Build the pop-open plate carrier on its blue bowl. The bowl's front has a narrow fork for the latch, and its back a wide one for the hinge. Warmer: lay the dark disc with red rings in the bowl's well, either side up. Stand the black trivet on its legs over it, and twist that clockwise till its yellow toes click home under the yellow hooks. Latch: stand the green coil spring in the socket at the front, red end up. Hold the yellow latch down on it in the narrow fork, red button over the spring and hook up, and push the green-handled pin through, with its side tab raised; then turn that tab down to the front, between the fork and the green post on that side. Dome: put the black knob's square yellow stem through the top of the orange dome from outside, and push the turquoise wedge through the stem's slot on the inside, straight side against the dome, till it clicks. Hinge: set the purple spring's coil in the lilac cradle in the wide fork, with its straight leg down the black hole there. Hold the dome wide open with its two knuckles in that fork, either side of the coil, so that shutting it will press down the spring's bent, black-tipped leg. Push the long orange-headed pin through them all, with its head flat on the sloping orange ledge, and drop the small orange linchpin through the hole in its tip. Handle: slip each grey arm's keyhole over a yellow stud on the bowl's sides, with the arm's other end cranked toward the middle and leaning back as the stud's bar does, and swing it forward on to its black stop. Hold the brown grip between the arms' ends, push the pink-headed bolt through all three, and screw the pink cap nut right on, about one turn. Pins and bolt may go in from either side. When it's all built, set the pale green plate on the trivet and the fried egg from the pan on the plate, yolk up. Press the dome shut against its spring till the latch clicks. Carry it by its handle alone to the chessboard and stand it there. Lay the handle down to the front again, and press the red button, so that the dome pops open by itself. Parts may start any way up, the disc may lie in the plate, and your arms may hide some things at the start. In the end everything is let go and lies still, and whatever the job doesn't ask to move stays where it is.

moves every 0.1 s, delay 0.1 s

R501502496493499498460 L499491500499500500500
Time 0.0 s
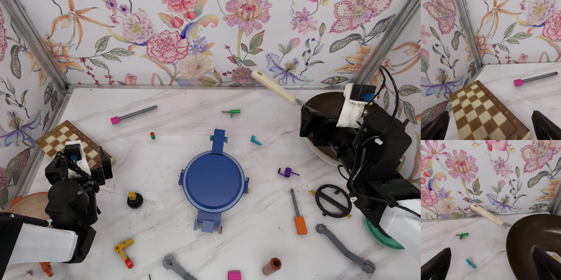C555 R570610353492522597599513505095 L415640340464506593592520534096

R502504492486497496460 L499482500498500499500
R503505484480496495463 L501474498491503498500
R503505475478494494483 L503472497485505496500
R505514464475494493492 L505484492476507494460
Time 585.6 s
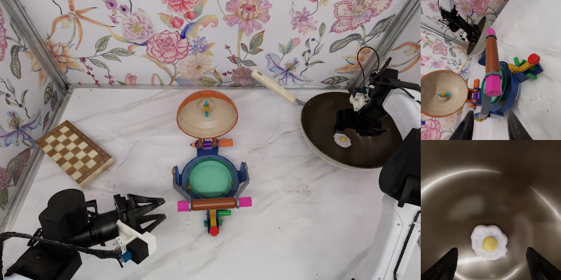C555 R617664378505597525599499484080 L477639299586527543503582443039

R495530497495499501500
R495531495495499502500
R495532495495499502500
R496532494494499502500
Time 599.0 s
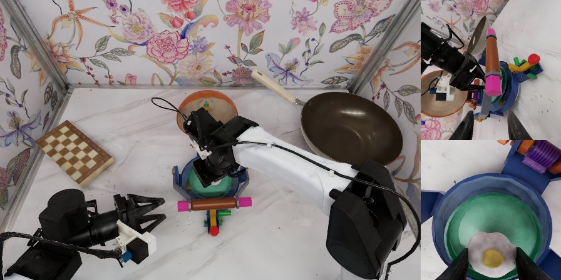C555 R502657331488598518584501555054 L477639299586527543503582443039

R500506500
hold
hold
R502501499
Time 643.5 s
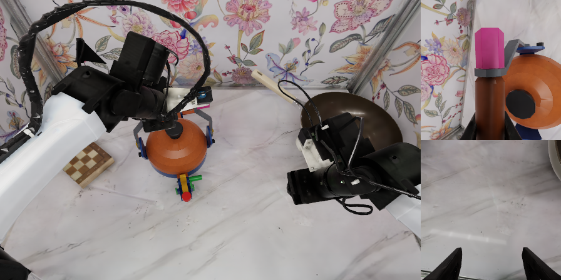C555 R556632312493594533598500520070 L478610350522576561520558421024

L464500499497498499490
L461499500498498499490
L463498499499498498490
L462499500499498498490
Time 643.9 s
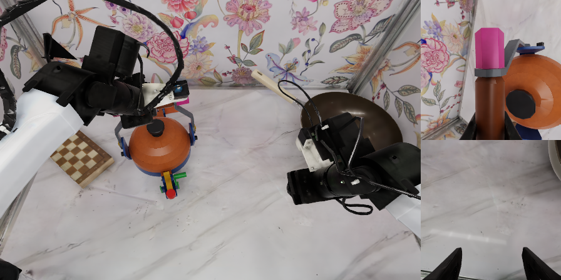C555 R556632312493594533598500520070 L465609352518577561525557421024

L461500500498498499490
L466502500
L466503500498500498490
L465502500498500497490
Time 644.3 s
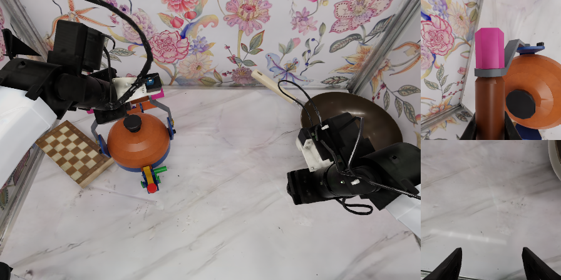C555 R556632312493594533598500520070 L452608354513577562529557423024

L471502499498500497490
L470501499498500497490
L469502500498500497490
L471501500498501496490
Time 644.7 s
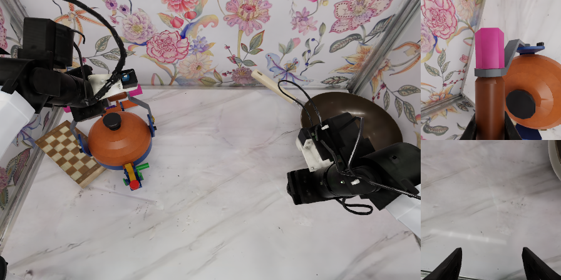C555 R556632312493594533598500520070 L439609356509578562533557425024

L469501502498501496490
L468501505499501496490
L472500507499501496490
L471502510499501496490
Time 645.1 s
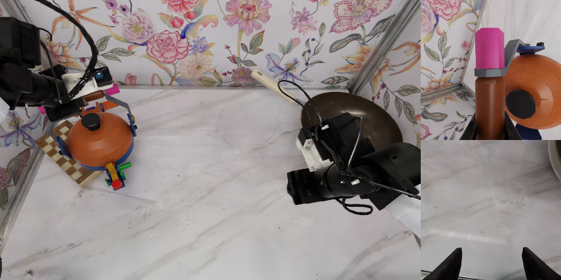C555 R556632312493594533598500520070 L425608355505578562538556426024

L470505513499501495490
L475509514498502494490
L473512513497502494490
L472512513497502494490
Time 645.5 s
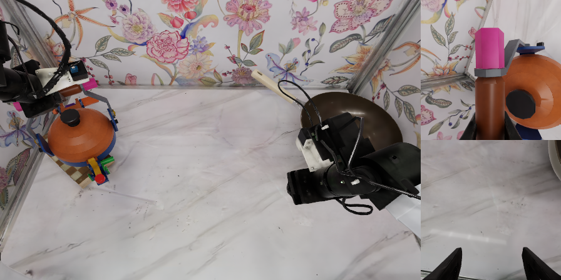C555 R556632312493594533598500520070 L412607358500578563542557429024

L478511511498503494490
L481510510498503494490
L485509509499503494490
L489509510499504493490
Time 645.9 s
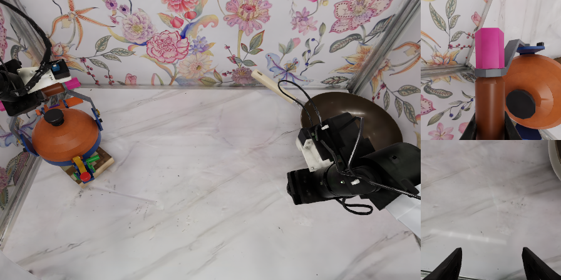C555 R556632312493594533598500520070 L400609359497579562544556430024

L496508509499505493490
L499509509499505493490
L500509508499505492490
L500510507499505492490
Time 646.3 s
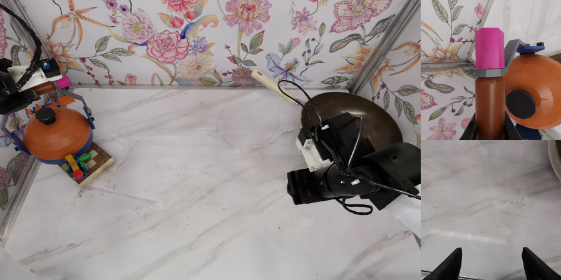C555 R556632312493594533598500520070 L394610361495578562545557431024

L500510507499504492490
L500510506499504493490
L501510507499504493490
L500510507499504493490
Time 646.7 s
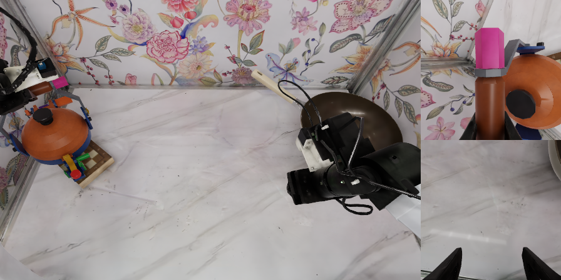C555 R556632312493594533598500520070 L392611361495579561547556432024

L501509508500504493490
L503509507500505493490
L506508506500505493490
L508507507500505493490
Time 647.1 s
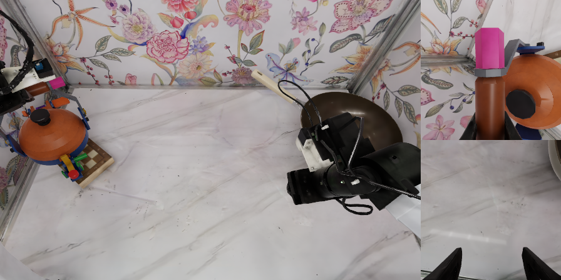C555 R556632312493594533598500520070 L390611361495579561547556432024

L509507507500505493490
L509507507500505493490
L509507506500505493490
L508504504500505494490
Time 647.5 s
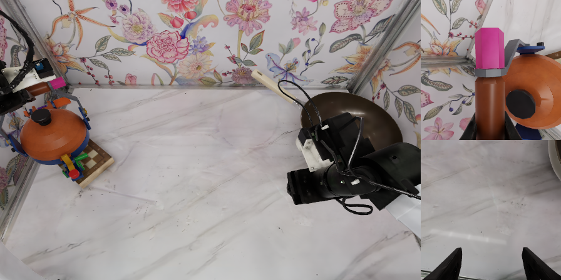C555 R556632312493594533598500520070 L390613362497580561547554431024

L507501501501503495490
L505497500501502497490
L504497498
L502497498
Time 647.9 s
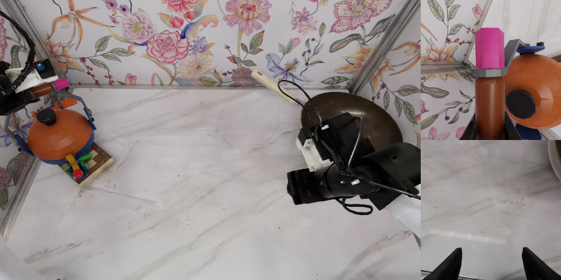C555 R556632312493594533598500520070 L392614363502579561547553430024

L501498498
L501498498
L501498498
L501498498
L501498498
L501498498
L501498498
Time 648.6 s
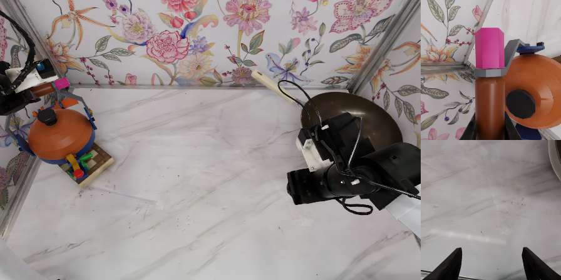C555 R556632312493594533598500520070 L392614363502579561547553429024

L500498499
L500498499
L500498499
L499499503502500501490
L497499506503500501490
L496503507503500501490
L496507507503500501490
L496510507
L497514505
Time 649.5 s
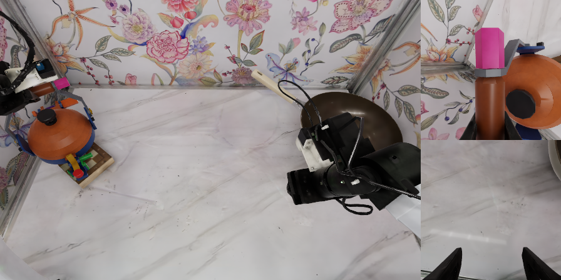C555 R556632312493594533598500520070 L391614364502579561547553430024

L499513503
L500511501500500500490
L501506500
L501505499
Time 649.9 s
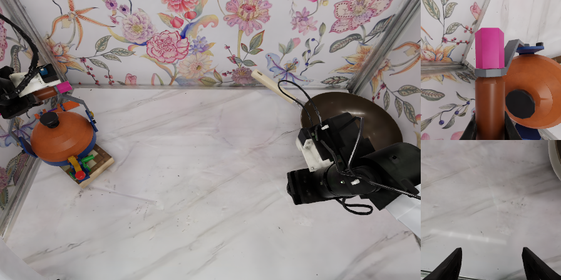C555 R556632312493594533598500520070 L391618364502579561548552429024

L501507498500500500490
L501506498
L501505498
L501505498
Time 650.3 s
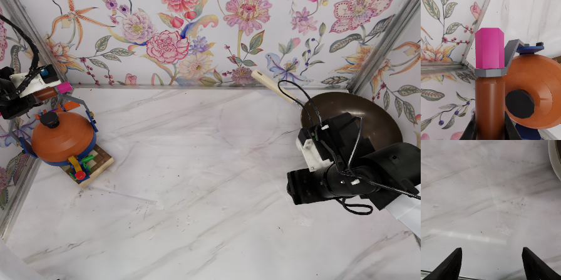C555 R556632312493594533598500520070 L391618364502579561548553430024

L501505498
L501505498
L501505498
L501505499
L501505499
L501505499
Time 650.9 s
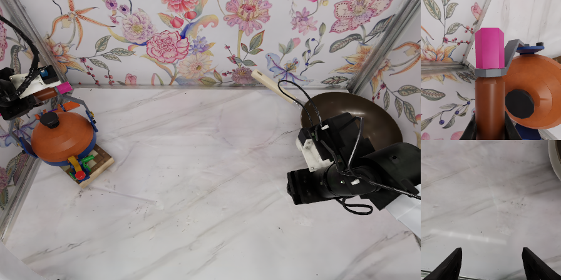C555 R556632312493594533598500520070 L391618364502579562547554430024

L501505499
L500505499
L501505500
L501505500
L501505499
L501505499
L501505499
L500505499
L500506499
L500506499498500500514
L500506499498500500508
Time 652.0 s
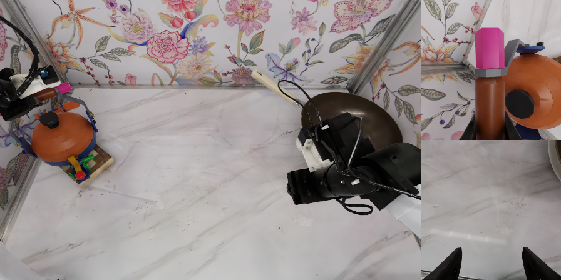C555 R556632312493594533598500520070 L391618364502578562547554430024

L500506499498500500507
L500517495493499499500
L499535491486498497500
L500550488481498495500
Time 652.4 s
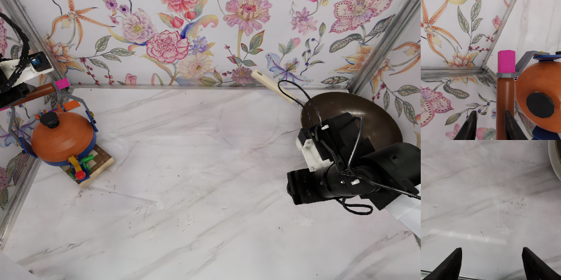C555 R556632312493594533598500520070 L391606367500567574543567440033

L500552486480498495500
L501542489486498497500
L502525491494498500500
L506513486500498502500
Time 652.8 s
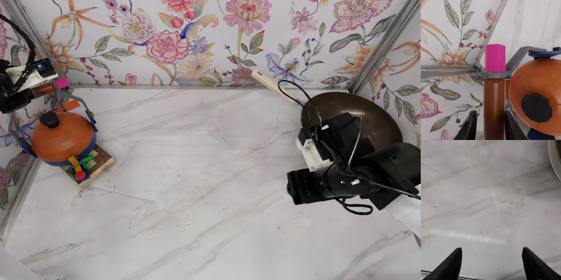C555 R556632312493594533598500520070 L390614367500572569545562435033

L509502482504497504500
L515500473505497504500
L517502469505497504500
L517507468506498504500
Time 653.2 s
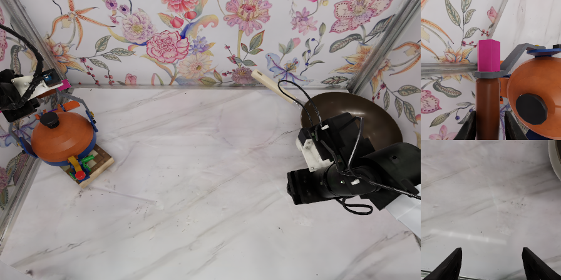C555 R556632312493594533598500520070 L392615364495567574542569441033

L516510469506498505500
L515515471505498505500
L514519472505497505500
L513523474504498505500
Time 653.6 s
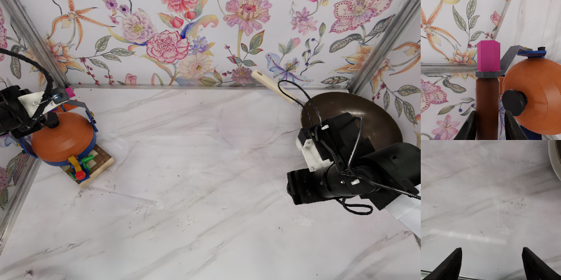C555 R556632312493594533598500520070 L397616356490557582537578450033

L512527475504498504500
L511529477504498504500
L510525480505498505500
L509517484508499505500
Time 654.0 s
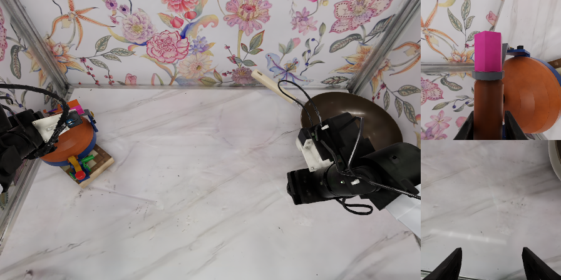C555 R556632312493594533598500520070 L402625349488552584534582454033

L507509487510499506500
L505507490510499506500
L505507492509499505500
L503503494506500504500
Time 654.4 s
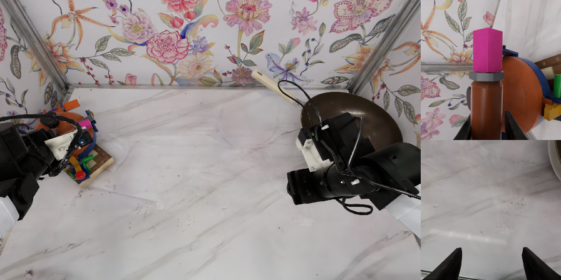C555 R556632312493594533598500520070 L405632345485545588530587460033

L502503494503500503500
L502504494500500502500
L503507493
L503509492497500500500
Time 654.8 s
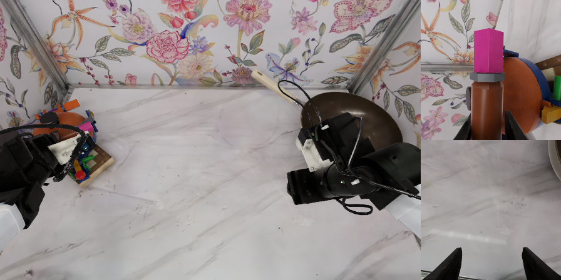C555 R556632312493594533598500520070 L405633344484541590529589464033

L504512491496500500500
L504513490495501499500
L504515490495501499500
L504513490495501499500
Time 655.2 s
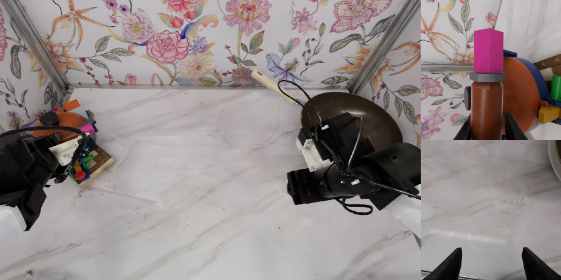C555 R556632312493594533598500520070 L406634344484541590528589464033

L504512491495500499500
L504510492495500500500
L503510492495500500500
L503510492495501499500
